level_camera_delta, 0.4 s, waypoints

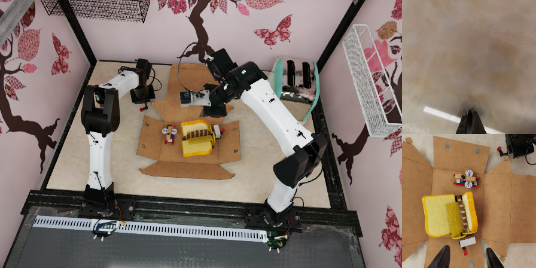R 16 647 463, -46 87 17, -11 -24 96, 37. L -249 901 695, -7 96 26, 97 0 26, 6. Camera 915, 2 87 50, 100 -2 0

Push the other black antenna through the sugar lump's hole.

R500500500500500500501 L500469498500500500494
